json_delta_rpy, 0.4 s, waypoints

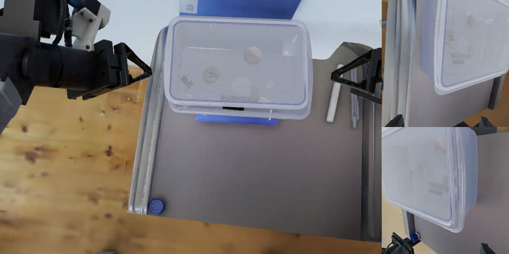R 362 -252 161, 19 66 -72, -4 -73 -68, 64. L 349 99 166, 22 -61 -76, 6 -77 64, 64. Camera 132 -10 744, 23 1 -97, 6 -100 0

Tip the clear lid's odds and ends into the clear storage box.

{"done": true}
